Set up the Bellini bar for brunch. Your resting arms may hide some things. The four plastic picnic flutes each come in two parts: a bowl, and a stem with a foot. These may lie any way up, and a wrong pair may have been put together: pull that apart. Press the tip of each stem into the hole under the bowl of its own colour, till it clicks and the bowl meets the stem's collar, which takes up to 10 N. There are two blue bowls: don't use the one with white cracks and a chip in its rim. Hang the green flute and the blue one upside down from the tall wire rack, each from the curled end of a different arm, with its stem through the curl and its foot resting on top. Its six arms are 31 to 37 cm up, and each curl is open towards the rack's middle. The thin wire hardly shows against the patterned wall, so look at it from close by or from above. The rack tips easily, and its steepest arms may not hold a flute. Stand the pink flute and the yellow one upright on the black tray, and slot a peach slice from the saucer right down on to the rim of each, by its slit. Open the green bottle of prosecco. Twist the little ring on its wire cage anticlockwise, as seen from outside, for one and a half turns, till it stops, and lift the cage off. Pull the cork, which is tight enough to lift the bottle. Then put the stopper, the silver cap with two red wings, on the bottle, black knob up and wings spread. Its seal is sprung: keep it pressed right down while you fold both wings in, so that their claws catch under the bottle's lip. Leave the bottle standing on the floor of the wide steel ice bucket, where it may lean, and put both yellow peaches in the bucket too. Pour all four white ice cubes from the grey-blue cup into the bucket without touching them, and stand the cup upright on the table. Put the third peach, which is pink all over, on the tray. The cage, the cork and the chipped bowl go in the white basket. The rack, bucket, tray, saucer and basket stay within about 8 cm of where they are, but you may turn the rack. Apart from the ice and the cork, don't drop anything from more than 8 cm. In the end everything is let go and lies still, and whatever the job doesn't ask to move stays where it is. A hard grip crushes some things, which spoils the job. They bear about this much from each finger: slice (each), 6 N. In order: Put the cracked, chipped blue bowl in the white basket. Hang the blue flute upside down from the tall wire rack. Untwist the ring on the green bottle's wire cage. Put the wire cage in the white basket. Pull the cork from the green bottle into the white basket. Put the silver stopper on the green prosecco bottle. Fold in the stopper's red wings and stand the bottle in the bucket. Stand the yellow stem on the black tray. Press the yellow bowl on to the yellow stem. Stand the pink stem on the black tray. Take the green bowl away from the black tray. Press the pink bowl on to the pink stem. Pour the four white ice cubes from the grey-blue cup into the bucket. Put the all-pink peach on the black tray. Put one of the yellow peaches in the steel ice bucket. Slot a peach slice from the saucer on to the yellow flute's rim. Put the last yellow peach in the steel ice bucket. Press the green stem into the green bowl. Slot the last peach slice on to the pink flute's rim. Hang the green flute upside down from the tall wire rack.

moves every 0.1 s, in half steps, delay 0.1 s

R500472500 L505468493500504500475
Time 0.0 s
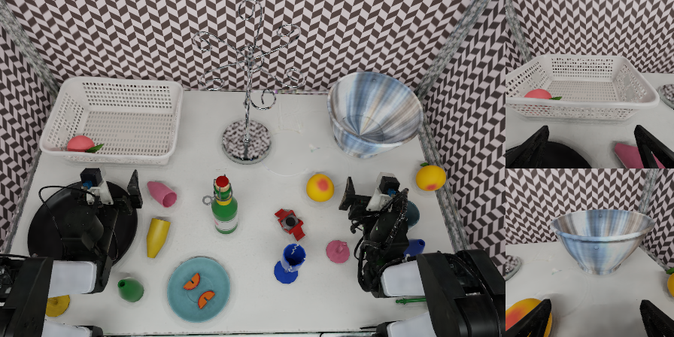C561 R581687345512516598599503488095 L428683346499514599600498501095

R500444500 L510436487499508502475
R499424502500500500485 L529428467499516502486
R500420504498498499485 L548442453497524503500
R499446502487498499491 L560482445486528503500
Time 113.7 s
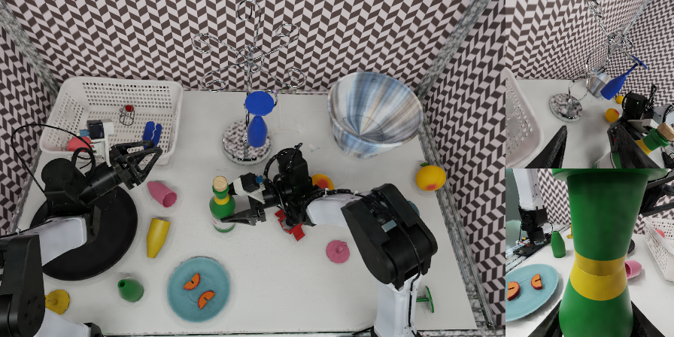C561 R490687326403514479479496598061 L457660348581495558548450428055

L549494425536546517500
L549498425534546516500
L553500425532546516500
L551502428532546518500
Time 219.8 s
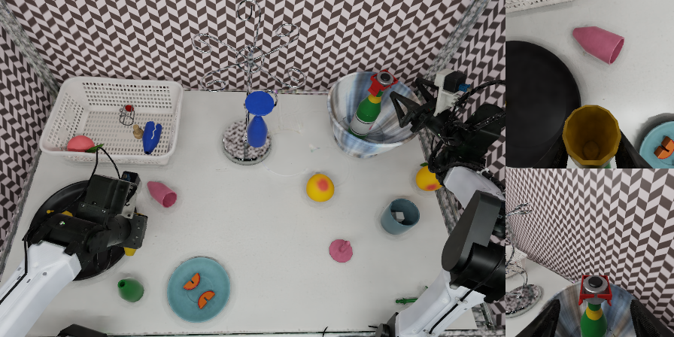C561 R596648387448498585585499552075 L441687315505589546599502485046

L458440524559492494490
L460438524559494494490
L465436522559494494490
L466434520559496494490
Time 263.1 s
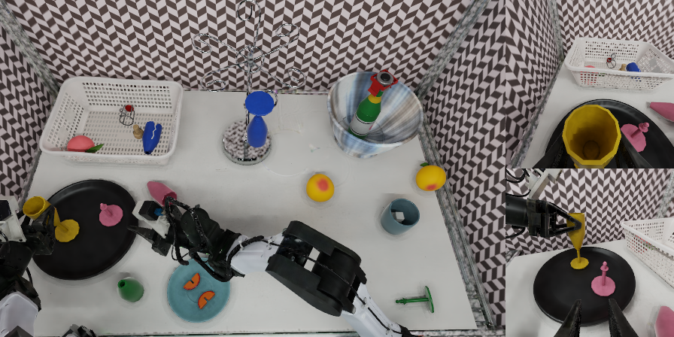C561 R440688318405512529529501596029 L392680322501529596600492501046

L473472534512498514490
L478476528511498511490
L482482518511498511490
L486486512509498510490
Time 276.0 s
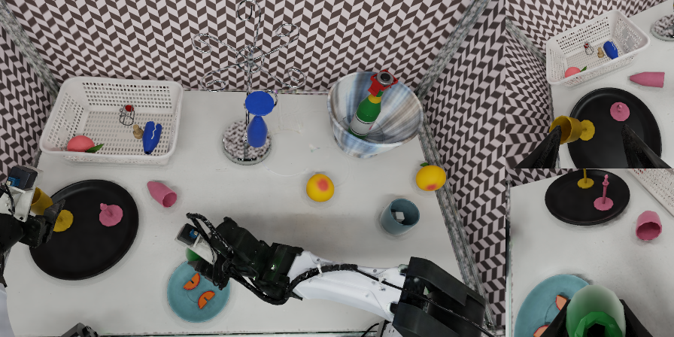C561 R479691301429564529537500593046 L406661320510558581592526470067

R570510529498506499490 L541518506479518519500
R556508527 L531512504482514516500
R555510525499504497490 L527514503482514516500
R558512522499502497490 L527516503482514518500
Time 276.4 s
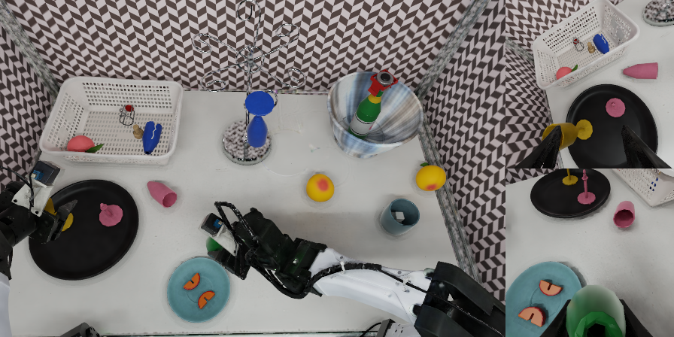C561 R489691307430564533543501590046 L411662321512565575586530459067

R572516524497504497490 L534518506481518520500
R559514520 L527516503484514517500
R557516519497502497490 L525516502486514518500
R562522517495502496490 L525514502485516520500
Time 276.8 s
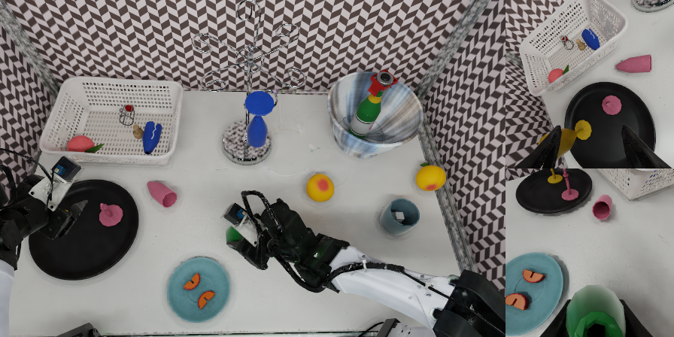C561 R500691312432563537548500588046 L416664323512572569579534450067

R574528520493504495490 L533516505483520521500
R560524516496502494490 L524512504486516518500
R541544506495500496490 L529518503484520524500
R530566502493498495490 L537522505480526528500
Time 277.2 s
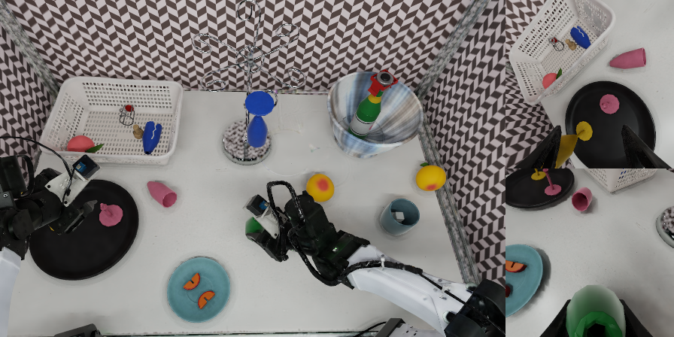C561 R511692317435563541553500585046 L421665325512577562570538440067

R519578497493496495490 L546526508478532532500
R507576503 L546528508476534536500
R495548502 L542530504476534538500
R490524502 L540528504478536538500
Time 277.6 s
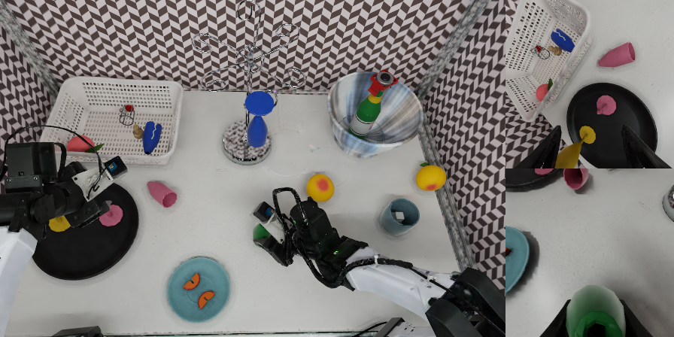C561 R514703316437567539553501585046 L430669328510585552551540424067

R492508503 L536530502478536538500
R495510502 L535532499478538538500
R496516498 L535532499479538539500
R497518497 L535530499479538539500
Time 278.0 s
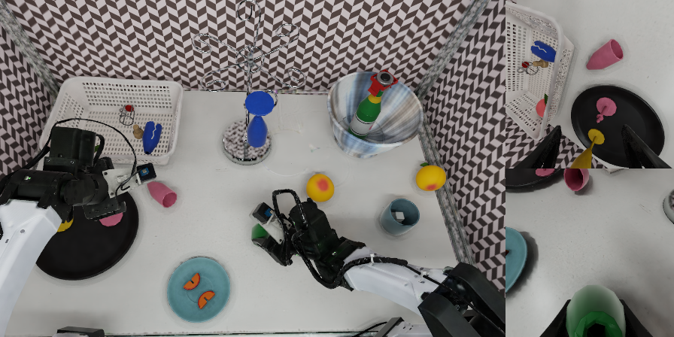C561 R513702317435565540553500585046 L437672330504591542527539412067

R500518496 L532530500479540539500
R500520496 L532530500479540539500
R500520496494498498490 L530532500481540540500
R500520496 L531532498481542540500
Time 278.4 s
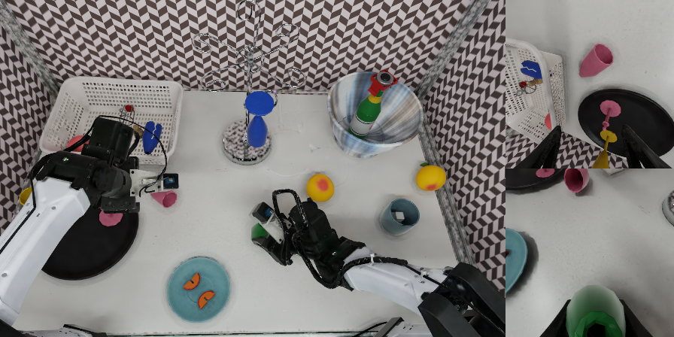C561 R513702317435564540553500585046 L444677332495594535502535406067

R500520496494498498490 L529532497482542538500
R500520496494498498490 L527532498482542538500
R500520496494498498490 L524534499481542540500
R500520494494498498490 L524534499483544541500
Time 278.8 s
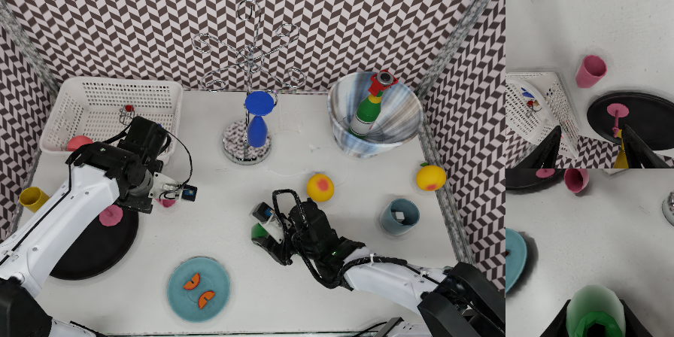C561 R513702317435564540553500585046 L451681334487594531477527407067

R500518494 L524534499483544541500
R500518496 L523534497483544541500
R500516496 L518534499482544542500
R500516496 L513534499483542541500
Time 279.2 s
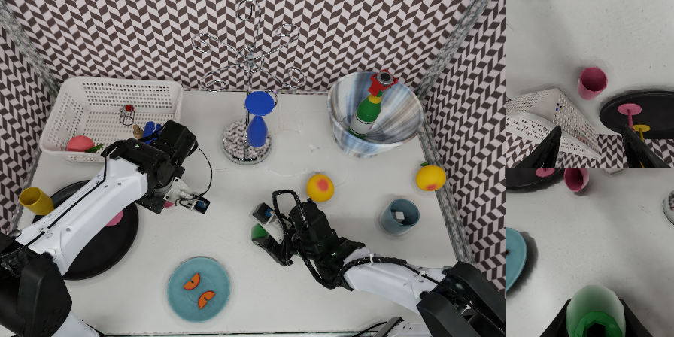C561 R513702317435564540553500585046 L457686336477593529453516413067

R500516496 L504528495486532533500
R500516496 L494524493489524526500
R500516496 L488522493492516518500
R500514496 L489524495493512517500
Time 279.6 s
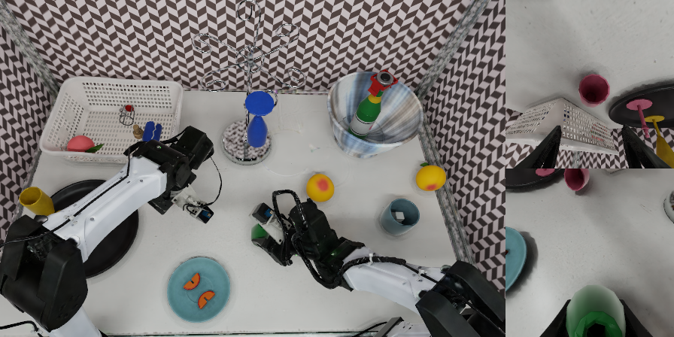C561 R513704316435565539552501585046 L458689338471591530441508420067

R499508497 L488530493492510514500
L487536490489510515500
L486538488489510515500
L486538488488510514500
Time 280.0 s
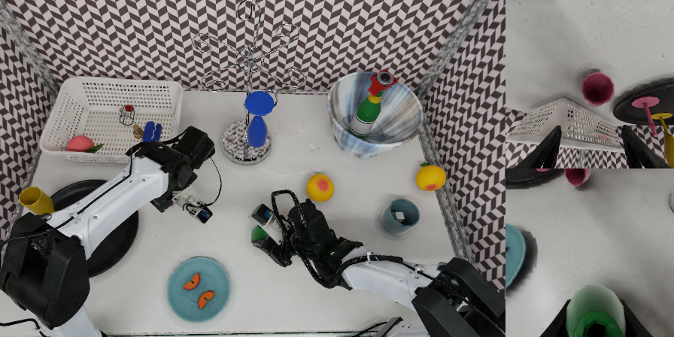C561 R513704316435566538552501585046 L458691339469590532438506422067

L487532484488508512500
L488526482489504511500
L489522480492504510500
L489522480490502509500
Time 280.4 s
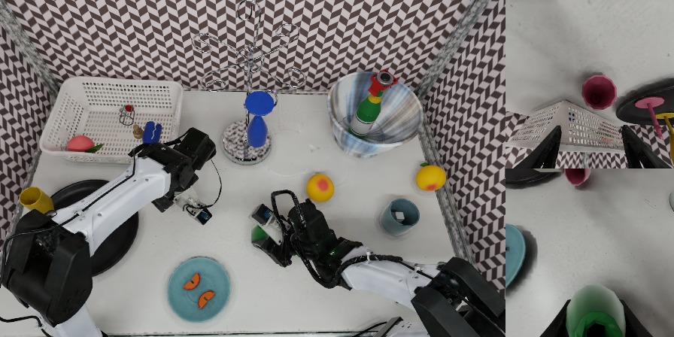C561 R513705316435566538552502585046 L458692340469589532436505423067

L487522479490502509500
L489520480490502509500
L490520478490502509500
L490520478490502509500
L489520480490502509500
L489520480490502509500
L490520478490502509500
L490520478490502509500
L490520478490502509500
R500504500 L493524480492506508508
R500508500 L498528478492508508508
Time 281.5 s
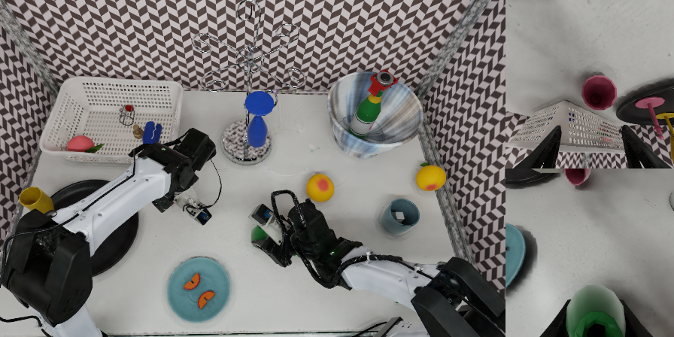C561 R513705316435566538552501585046 L458693340468589532435504424071

R500512500 L497524481495508507505
R501514498 L499514487498506506500
R503512499 L500508489498504506500
R503506499 L498504488498504506500
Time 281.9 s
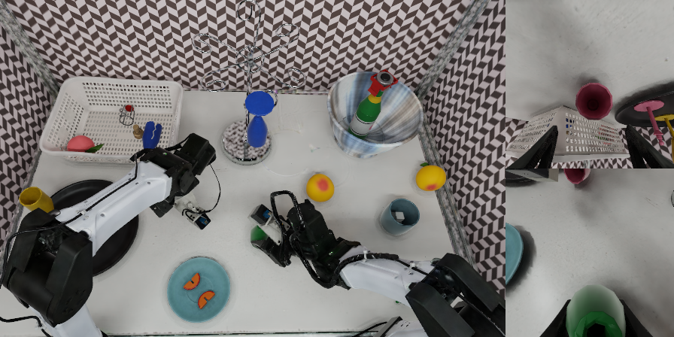C561 R513706316435565539552501586046 L457695339468589531434503425075

R503508497498500499526 L491522496496502505500
R504508495498500499526 L484542502496502505500
R504506495498500499524 L479554504496502505500
R506508496 L476562505494502504500
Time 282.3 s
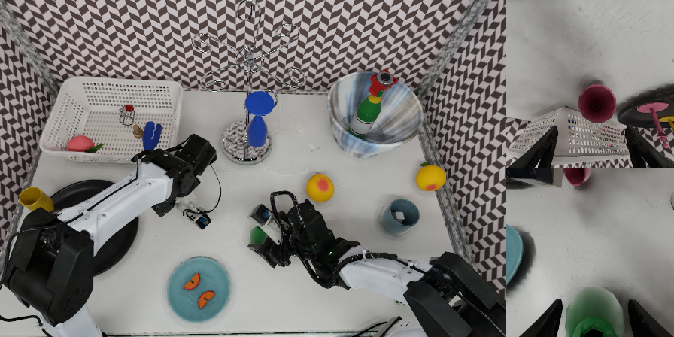C561 R512706317434565539552501586071 L457698339468589532433503426075

R506508496 L477558508
R506508496 L481550509
R506508496 L488536502
R506510496 L493526495
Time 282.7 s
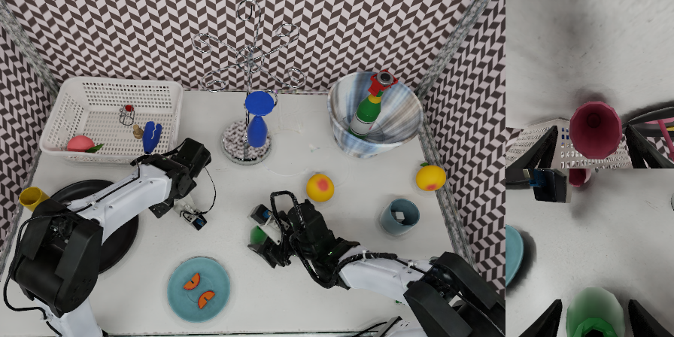C561 R512706317434564539551501586071 L454705342467589532433502426075

R522492488 L497516492495502502460
R537474479 L496516490495502502460
R546458472500500500500 L495516487495502502460
R544448468503496503500 L495516487495502502460
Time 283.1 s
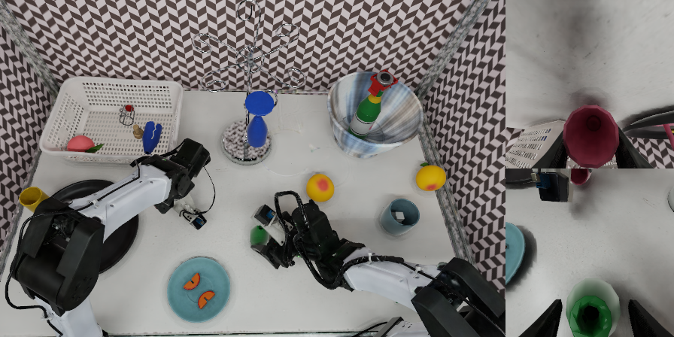C561 R516702316434563540552501585071 L454705343468589533433503426047

R538456466504492510500 L494516484492502503460
R532464464504488517500 L494516484492500503460
R524464464508484527500 L494516484492500503490
R513454469514480534500 L494516484493500501490
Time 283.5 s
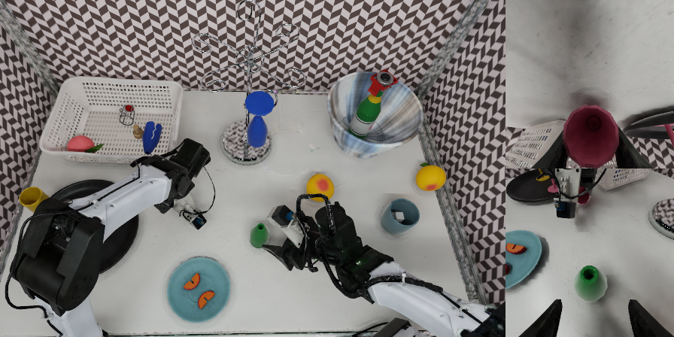C561 R522694312427555541551502586071 L454705343468589534433503426047

R505442472520478541500 L494492484492500503490
R501430477525478545500 L494470484492500503490
R498422478528476548500 L495448485493500501490
R498418478529476549500 L496430488
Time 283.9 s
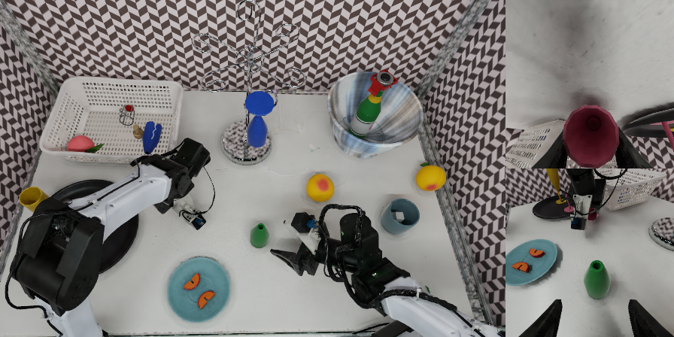C561 R524688309416537539543504590071 L454703342467589532433501426047

R494432482521482537500 L496442488
R492450488516486524500 L495456485
R492468492507492514500 L494474482
R497484497503496508500 L495482485
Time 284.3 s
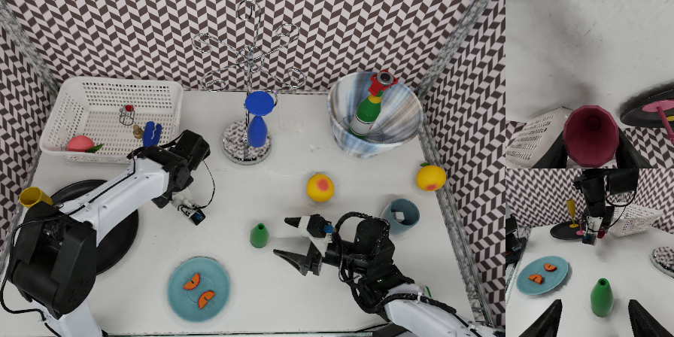C561 R523680308408520535536501593071 L454698342467589531433501426047

R499494497 L498482488
L499482491
R503502499 L499482491
R503504497 L499482493
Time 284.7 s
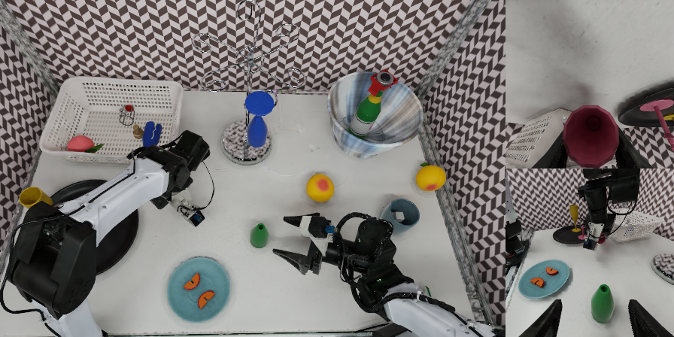C561 R523679308408518534535500594071 L454698342466589531433500426047

R503504497 L499482493
R503506499 L499482491
R503504499 L499482491
R503504499 L499482493
R503504499 L499482491
R503504499 L499482491
R503504499 L491466485503488488490
R503504499 L483450478504478476490
L475434472508466466490
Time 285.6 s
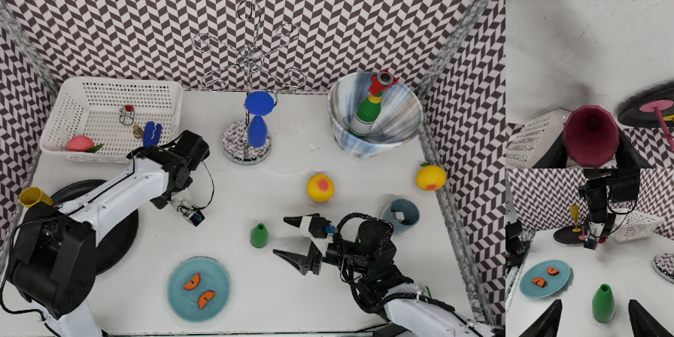C561 R523679307408518534535501594071 L453697341468590530435502424047

L470430468507460462490
L472436462505460461490
L475448457504460460490
L473452454502460460490
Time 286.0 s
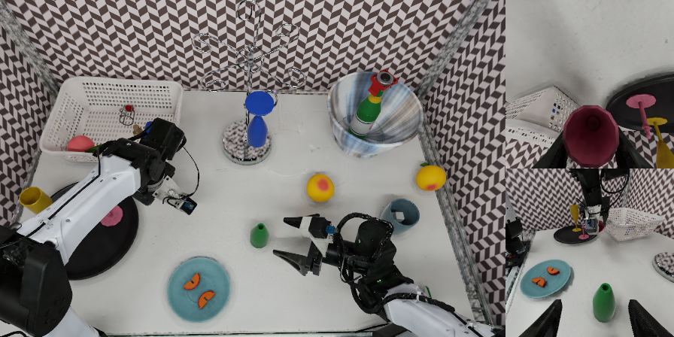C561 R523679307408518534535502594071 L447686340478593531452517414047

L475456451502458458490
L474460448502458458490
L474464448501460457490
L476464449501460455490
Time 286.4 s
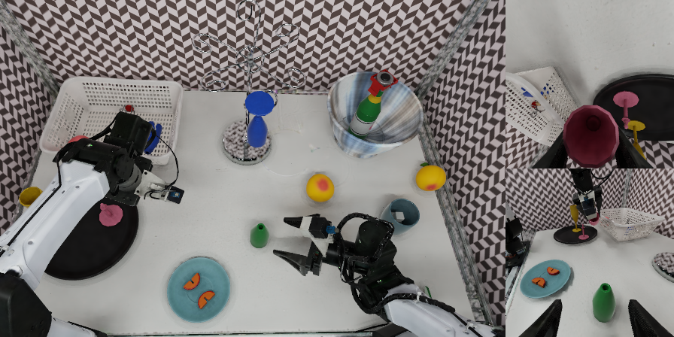C561 R523679307408518534535502594071 L441679335489594531476528407047

L475464451501460455490
L478468450503460456490
L479468450503462456490
L479470450504462454490
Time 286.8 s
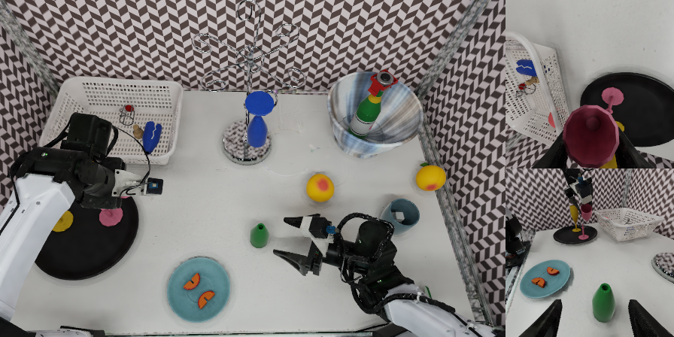C561 R523679307408518535535502594071 L433673330500594534502534406047

L481470453504462454490
L481472453505464452490
L484474454505464452490
L484476454505464452490
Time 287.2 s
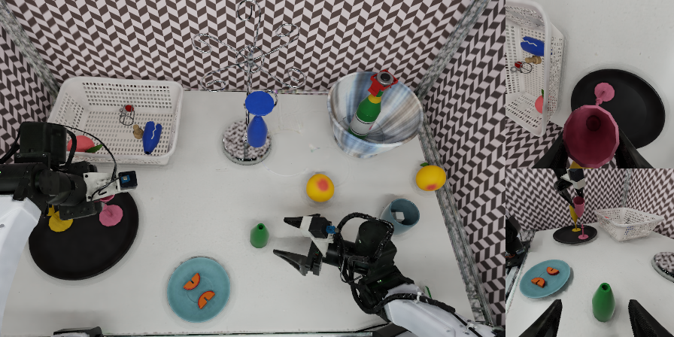C561 R523679307408518535536502593071 L426668324510592539528535411047

L486476455505466450490
L486478455507466451490
L485478457507466451490
L487480458507468451490
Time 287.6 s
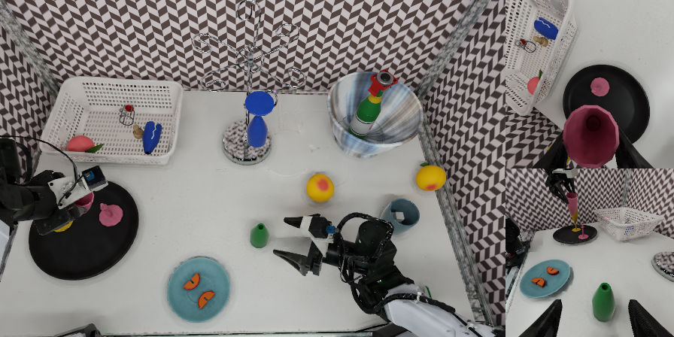C561 R523679307408518535536502593071 L418665318517588545553531421047

L486482460510468450490
L489488459510470450490
L491492459513470449490
L497498466514472452490
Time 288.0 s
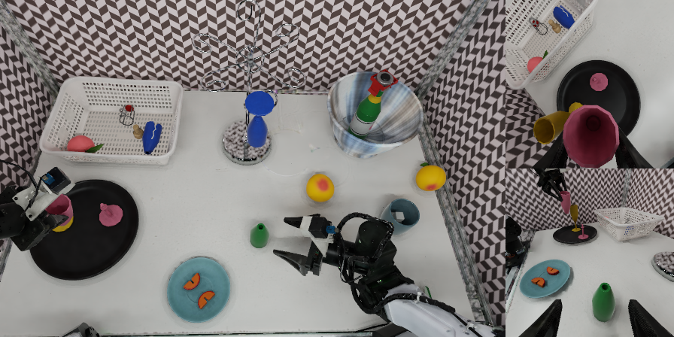C561 R523679307408518535536502593071 L410664312522582553574521436047

L503504473514476456490
L510504482514482462490
L518506492512488470490
L522506498512494477490
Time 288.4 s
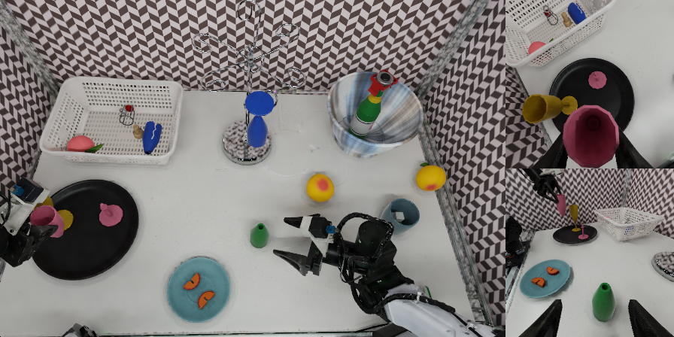C561 R523679307408518535536502593071 L406667308527577558584510447047

L523508503510496480490
L517506505511496485490
L514504504510496487490
L514504504512496488490
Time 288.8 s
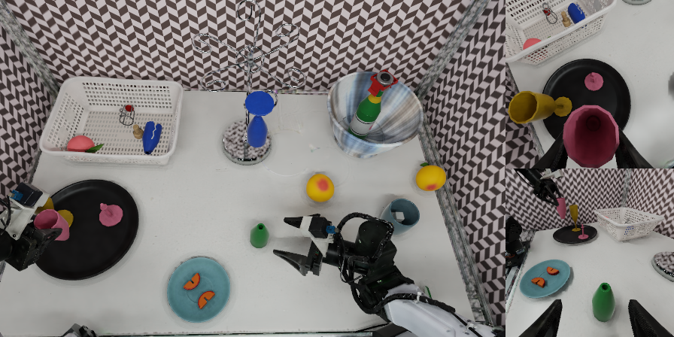C561 R523679307408518535536502593071 L407670308529575559586506449047

L514504504511496489490
L516500504511498489490
L516492504508500490490
L513488505508500490490
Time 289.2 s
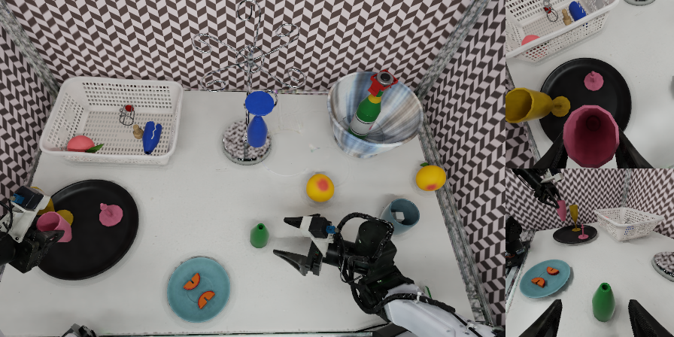C561 R523679307408518535536502593071 L407672307529574561587506451047

L514488504508500492490
L514488504508500492490
L514490504508500492490
L514490504508500492490
L514488504508500492490
L514490504508500492490
L514490504508500492490
L516490504508500492490
L516490502508500492490
L516490502508500492490
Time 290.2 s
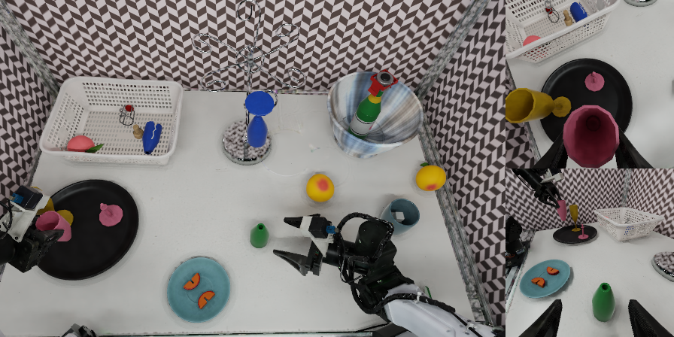C561 R523679307408518535536502593071 L407672308529574561587506452047

L524490521508502492490
L533490540508502492490
L539490553508502492490
L536494558505498493490
